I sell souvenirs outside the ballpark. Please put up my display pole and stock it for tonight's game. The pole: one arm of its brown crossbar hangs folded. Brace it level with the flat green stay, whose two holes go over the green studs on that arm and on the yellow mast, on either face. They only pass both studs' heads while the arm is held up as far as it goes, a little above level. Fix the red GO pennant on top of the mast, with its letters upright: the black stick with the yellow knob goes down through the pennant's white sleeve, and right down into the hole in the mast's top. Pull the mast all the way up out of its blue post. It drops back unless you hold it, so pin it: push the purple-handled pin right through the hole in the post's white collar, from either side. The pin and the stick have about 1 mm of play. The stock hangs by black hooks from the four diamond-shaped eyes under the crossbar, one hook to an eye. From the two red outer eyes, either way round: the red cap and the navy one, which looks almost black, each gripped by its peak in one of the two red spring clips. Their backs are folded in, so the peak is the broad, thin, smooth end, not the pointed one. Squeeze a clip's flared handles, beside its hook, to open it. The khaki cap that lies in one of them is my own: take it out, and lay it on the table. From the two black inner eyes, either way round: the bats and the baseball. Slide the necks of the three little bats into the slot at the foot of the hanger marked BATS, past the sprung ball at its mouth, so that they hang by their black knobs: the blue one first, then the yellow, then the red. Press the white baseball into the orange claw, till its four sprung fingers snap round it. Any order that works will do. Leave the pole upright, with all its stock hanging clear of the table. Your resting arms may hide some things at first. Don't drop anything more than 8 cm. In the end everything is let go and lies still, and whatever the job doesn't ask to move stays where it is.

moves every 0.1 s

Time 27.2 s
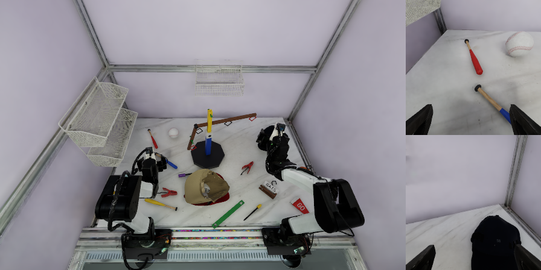C551 R592669396523517596597506475092 L434704378478537590598507521093

L511500490495502500500
L523501480490505501500
L532500472487506501500
L523503476488504501500
L520506474485504501493
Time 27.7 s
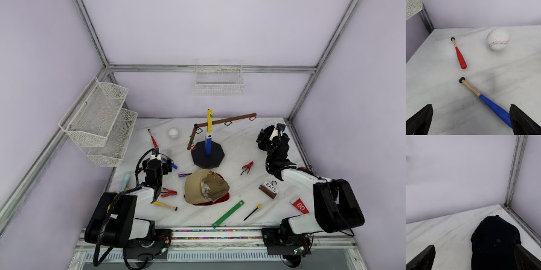C551 R592669396523517596597506475092 L444701372486543589599509511092

L521505472483505502493
L528495471484507502500
L520492481489505501500
L518492481489504501500
L520494478487504502500
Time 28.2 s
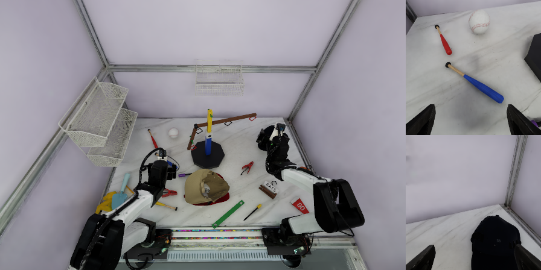C551 R592669396523517596597506475092 L454700363494556583599512499087

L528487475488507502500
L519486483493504501500
L516487482493503501493
L519488480491503502493
L528481478491506502500
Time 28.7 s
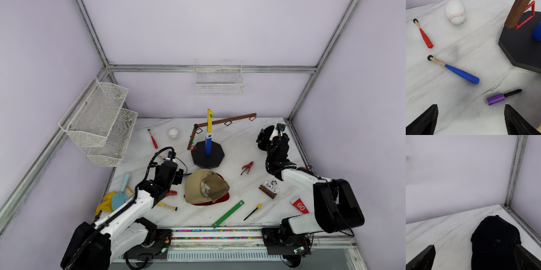C551 R592669396523517596597506475092 L466695355503565576598513485080

L519481485495503501500
L516485484494502502500
L519488481492502503500
L528484479491505504500
L531482478491505504491
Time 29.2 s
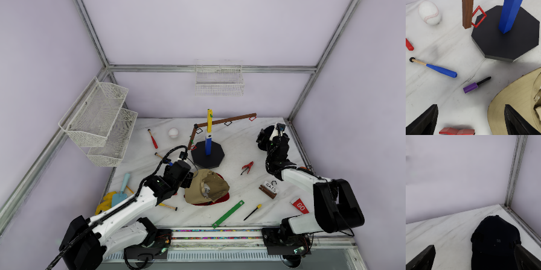C551 R592669396523517596597506475092 L479689348511572569595513472078

L527484477491504505491
L526486475490504506495
L514490483493501505500
L514491483493501506493
L517490481492502507493
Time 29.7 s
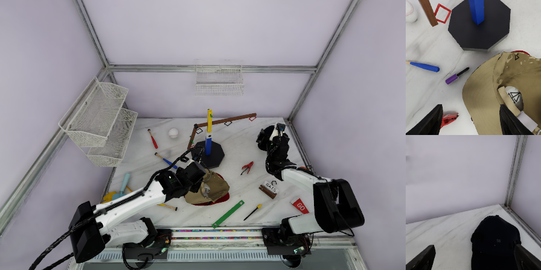C551 R592669396523517596597506475092 L490685339513580559591514461067

L526486478491504508500
L518488484494502506500
L515492482492502506493
L516494478490503508493
L526492473488505508500
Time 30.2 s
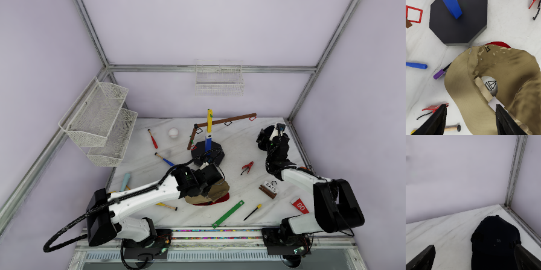C551 R592669396523517596597506475092 L502682332511586550586516452059

L522493476490504506500
L519494476490504508493
L519494475489504509493
L527491473488506510500
L518495478491504508500
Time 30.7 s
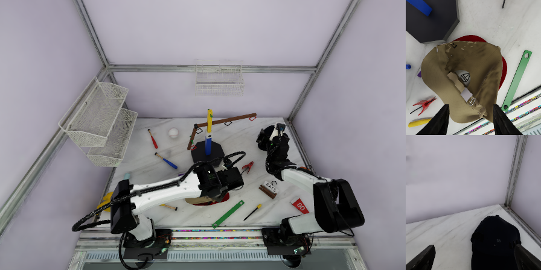C551 R592669396523517596597506475092 L516679324509592539580516442053

L516500478490504508494
L517504477489505509494
L526504476488507509500
L528512474488509509500
L524519475487511509500
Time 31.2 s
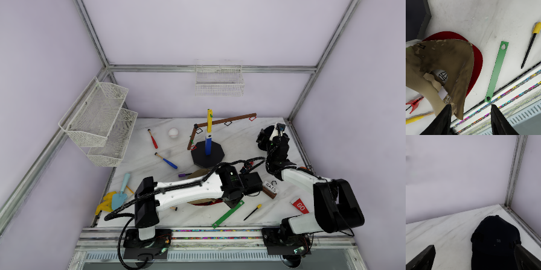C551 R592669396523517596597506475092 L528681316505596526573514434047

L520522476488512509500
L521526480489512507494
L522529482490511506494
L523529484491509505500
L520523488493507503500
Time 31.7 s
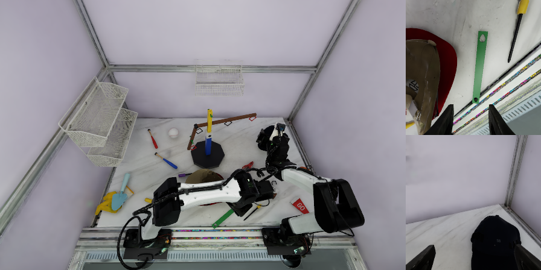C551 R592669396523517596597506475092 L536693310500599514564511424042

L513521492495505502500
L505518495496504502500
L501518497497503503500
L497521497497502505500
L495521497498502506500
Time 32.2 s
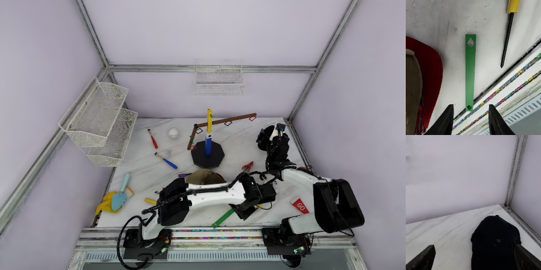C551 R592669396523517596597506475092 L540699309500599510562508422042

L495519498498501505500
L495516498498501505500
L495515498498501505500
L494515498498501505500
L493515498498501505500
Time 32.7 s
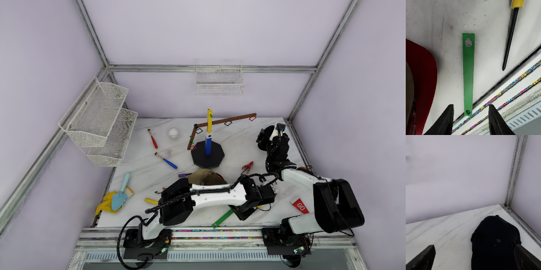C551 R592669396523517596597506475092 L540703308499600509562508422042

L493512498498501505500
L494509498499502505500
L494507498499502504500
L494507499499501504500
L494506499499501504500
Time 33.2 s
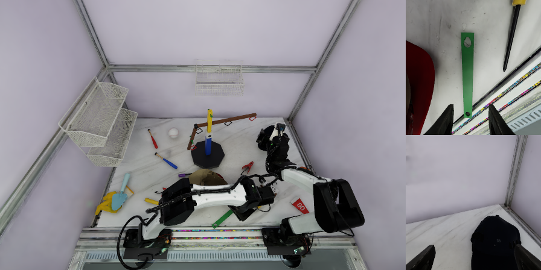C551 R592669396523517596597506475092 L540705308498600509561508421042

L494505499499501504500
L494505499499501504500
L495504499499501503500
L496502499
L497500499
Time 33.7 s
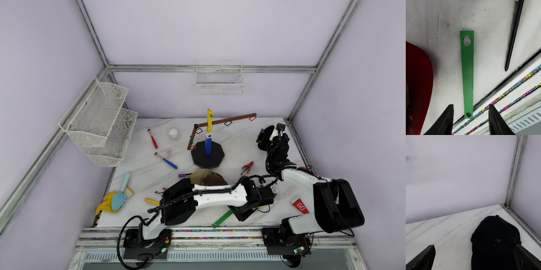C551 R592669396523517596597506475092 L539706308496600509560509420042

L498500499
hold
hold
hold
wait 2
L500512507500499499500
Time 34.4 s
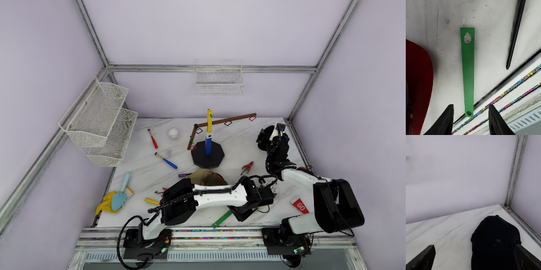C551 R592669396523517596597506475092 L538706308495600508560509420042

L499524514500498497500
L497533515500498498500
L498533514
L504527509501499497500
L505523505501500497500
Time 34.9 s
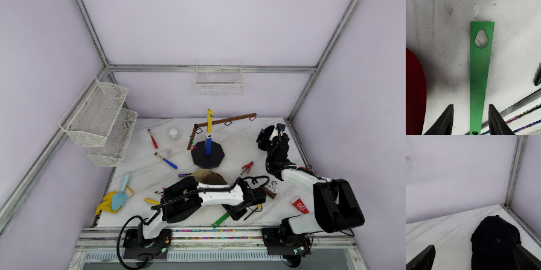C551 R592669396523517596597506475092 L535718311493600507561510421042

L504518504
L501515503501500499500
L502509501
L504505500501501498500
L503505500501501499491
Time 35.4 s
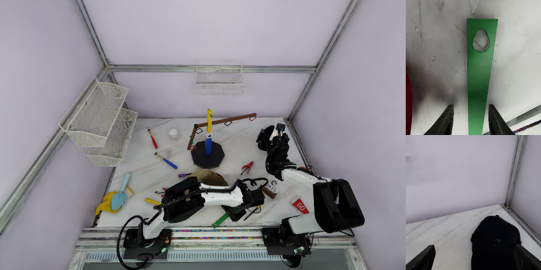C551 R592669396523517596597506475092 L535721311493600507561510421040

L502505500501500499491
L501504501501500500482
L501504501501500500482
L501504501501500500483
L500503501501500500489
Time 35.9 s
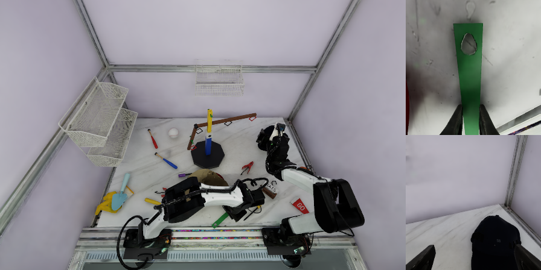C551 R592669396523517596597506475092 L535722311494600506561509421020

L500503501501500500491
L499503501501500500491
L495485500501500502490
L491467499500500504490
L496461501501500501490
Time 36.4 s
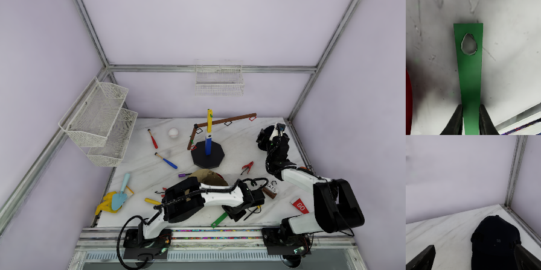C551 R592669396523517596597506475092 L534720311491599506561510421019

L503457502501500498490
L505466502502500496490
L504471502502500496490
L503476501502500496490
L504476501502500495490
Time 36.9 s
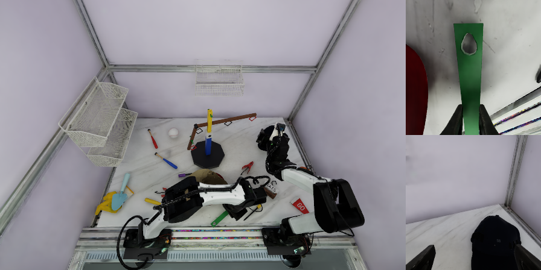C551 R592669396523517596597506475092 L534716311489599506560511421019

L505476502502500495490
L506476502502500495490
L506478502502500495490
L504485501501500496490
L500495500
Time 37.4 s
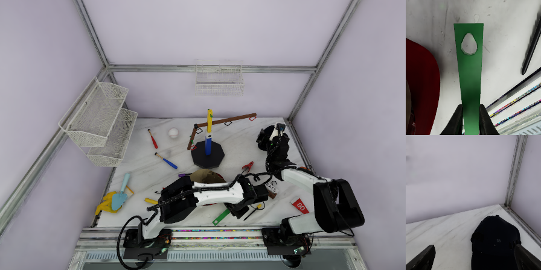C551 R592669396523517596597506475092 L536709311495600508561509421019

L499502499
L499504499
L499504500
L499504500
L499504499
L500504499
L500504500
L500504500
L500503500
L500503499
L500503499
L500503500
L500503500
L500503499
L500502499
hold
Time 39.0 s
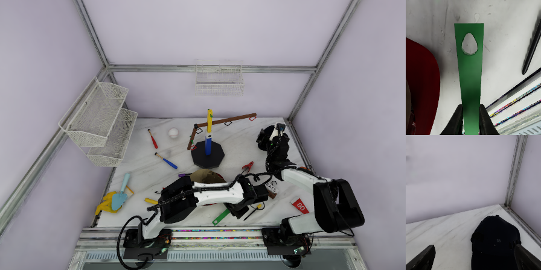C551 R592669396523517596597506475092 L535710311494600508561510421019

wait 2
L489484496508497501490
L478468491516495501490
L476446486524494499490
L481425486528494494490
L485420493531494491490
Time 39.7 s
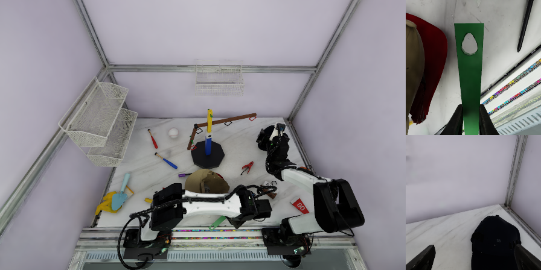C551 R592669396523517596597506475092 L531699303494597526561524424019

L483424499532493491490
L482431510532494491490
L481434517533495491490
L480440533533495491490
L479443544534496491490
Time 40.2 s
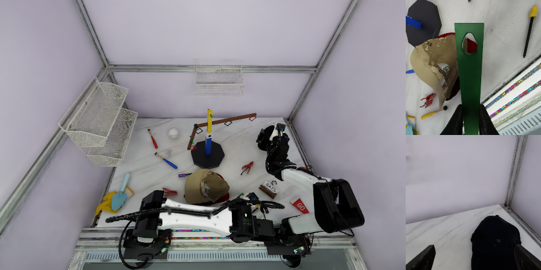C551 R592669396523517596597506475092 L527679303502583556564542436019

L483446555534498490490
L488449560534500489490
L491453561531501490490
L492455557529502492490
L492457552527502493490
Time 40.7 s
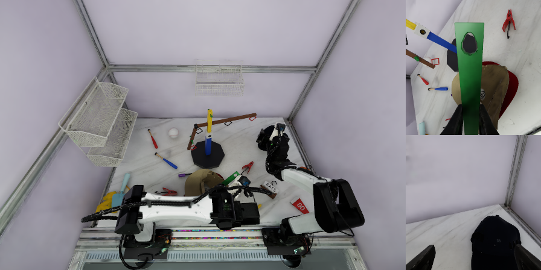C551 R592669396523517596597506475092 L521668323507561579567556451019

L495465537521501495490
L494465536520500495490
L492466538520499495490
L485465544520498495490
L483462547522496492490
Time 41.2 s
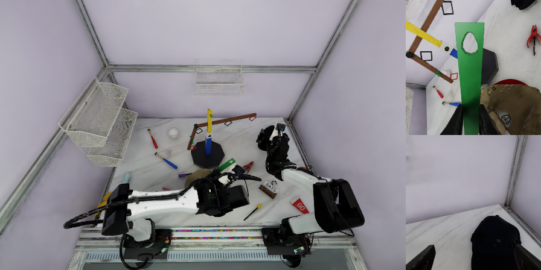C551 R592669396523517596597506475092 L516664337508546589567564461019

L485460546523495489490
L488462539521495489490
L489465540522492488490
L488467542523490486490
L488470533519491487490
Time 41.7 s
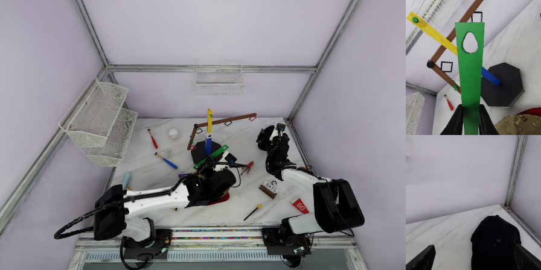C551 R592669396523517596597506475092 L511662353504527596571567478019

L486470531520488485490
L486472531522486483490
L481482534522483483490
L478486534522481483490
L483479522518486484490
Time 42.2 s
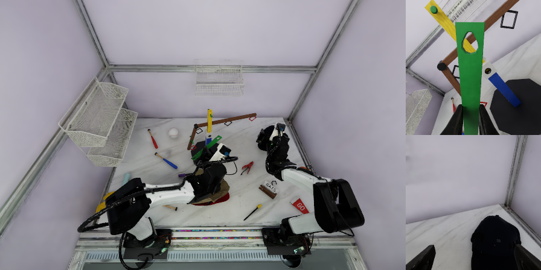C551 R592669396523517596597506475092 L507663365490509599578563502019

L487475518517489484490
L488475516515491485490
L488482518513491487490
L490485516510492489490
L492481513509495490490
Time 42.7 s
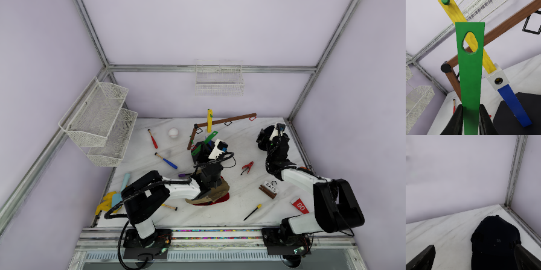C551 R592669396523517596597506475092 L505664372481499598581556516019

L495477511508498490490
L496477511507499491490
L497479512506500493490
L500482512505501494490
L501483512505502495490
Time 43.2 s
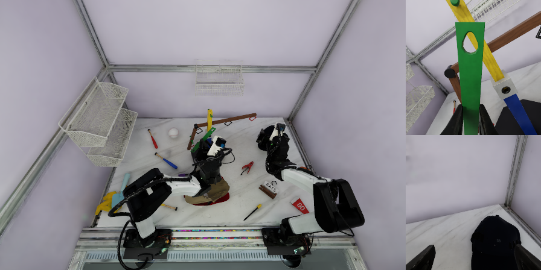C551 R592669396523517596597506475092 L503662375479497598583553519019

L501484510504502495490
L501485507504502496490
L501485505504502496490
L501486504504501495490
L500486503504501495490
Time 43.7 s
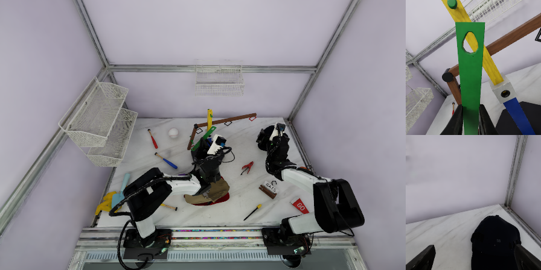C551 R592669396523517596597506475092 L503661377481497598583553518019

L500486503504501495490
L499487503503500496490
L499489502503500496490
L499492500502500497490
L499495499
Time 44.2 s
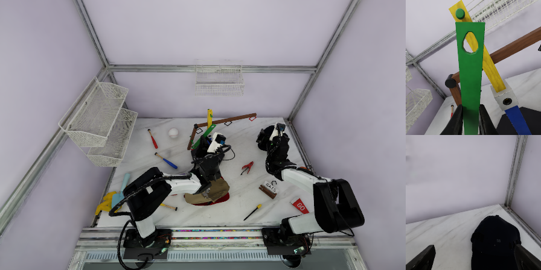C551 R592669396523517596597506475092 L504659378481495598584550519019

L499497499
L499497499
L499497499
L499498499
L499498499
L499498499
L499498499
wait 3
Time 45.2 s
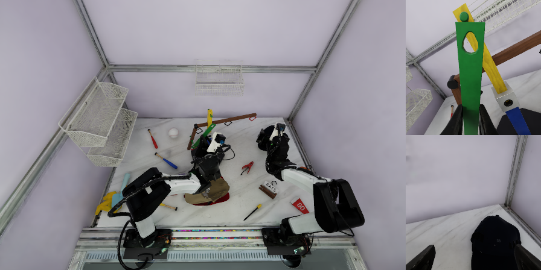C551 R592669396523517596597506475092 L503658378481494598585549519019

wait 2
L498500502
L496499504499500501490
L495499505
L495499507
L496501508499500500490
L498502508
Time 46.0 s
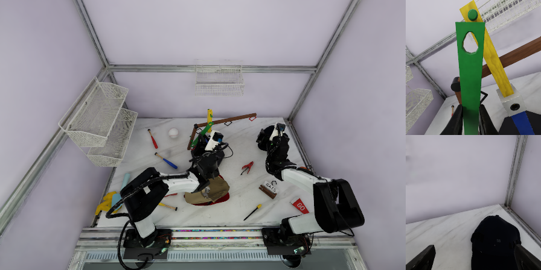C551 R592669396523517596597506475092 L501657379480494598585548520019

L500501506
L502501504
L502501502
L502502502
L502502502
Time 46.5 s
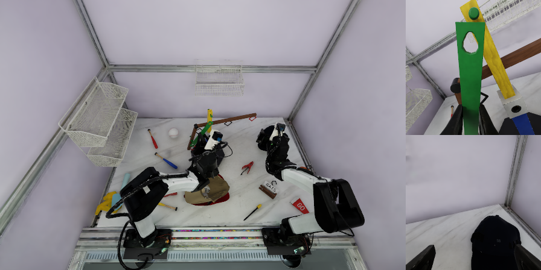C551 R592669396523517596597506475092 L501657380480495598586548520019

L502501502
L501501502
L500502501
L500502501
L500502500
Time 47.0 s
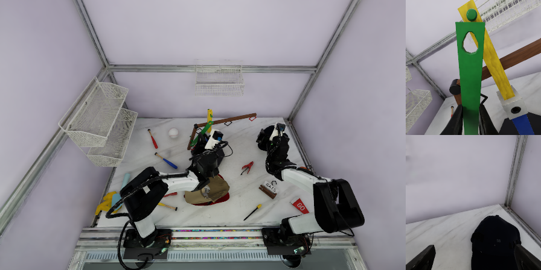C551 R592669396523517596597506475092 L501657380480495598585548520019

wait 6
L500502502501500500490
L499502504
L499502504
L500503503
L501502502
L502502501
L502502501
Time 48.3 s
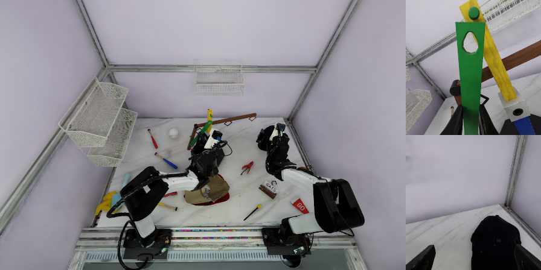C551 R592669396523517596597506475092 L501657381480495598586548520019

L502502501
L501502501
hold
hold
hold
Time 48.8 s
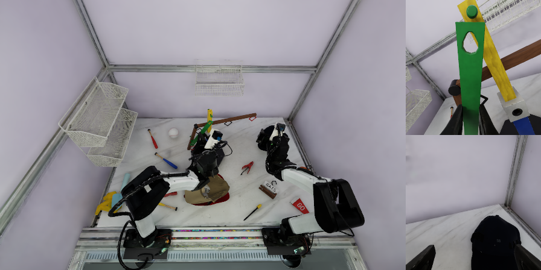C551 R592669396523517596597506475092 L501657381480494598586548520019

hold
L501500501500501501490
L501500502
L500500504
L500500505
L499500506
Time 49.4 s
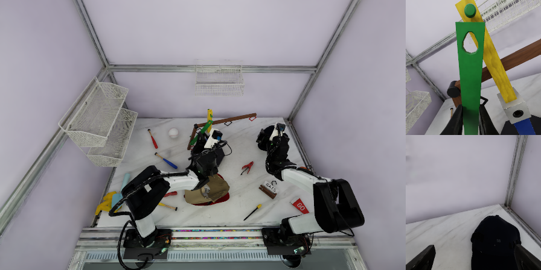C551 R592669396523517596597506475092 L501657382481494598585548520019

L499500506
L499500505
L499499503
L500498501
L500497501
